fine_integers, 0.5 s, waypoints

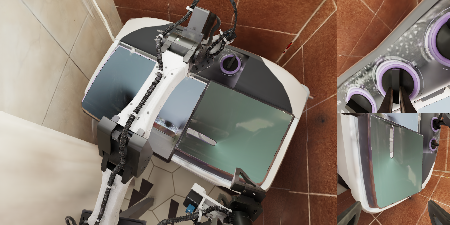R 183 -88 570, 73 5 -68, 67 -24 70, 93. L 580 14 521, 53 -20 -82, -76 -55 -36, 10. Camera 186 25 1102, 29 11 -95, 15 -99 -7
18329,-8845,56987,19692,15823,9023,9302,57958,1419,52096,-25264,14424,-8982,1044

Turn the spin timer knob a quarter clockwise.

18346,-8851,56964,19667,15868,8954,9320,56912,1603,56273,-24833,14631,-9190,2982
